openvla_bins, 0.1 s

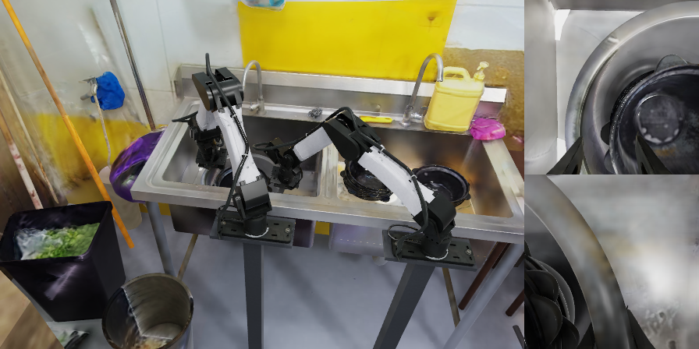R 73 43 1456, -9 39 92, 98 20 1, 21. L -169 -25 1430, 8 45 89, 99 8 -13, 46. Camera 1085, 0 -75 -66

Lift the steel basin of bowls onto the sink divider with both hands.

130 129 127 128 128 128 0 128 128 128 128 128 129 127
